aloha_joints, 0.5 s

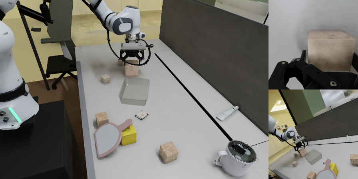R joints 40 44 -14 -103 18 145 -58, 577 294 64, 0 -1 -100, -95 30 0, 87. Camera 283 -641 607, 25 76 -60, 95 -31 1
[0.707, 0.770, -0.241, -1.791, 0.322, 2.533, -1.018, 0.99]

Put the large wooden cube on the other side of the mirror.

[0.707, 0.775, -0.241, -1.785, 0.355, 2.532, -1.059, 0.47]
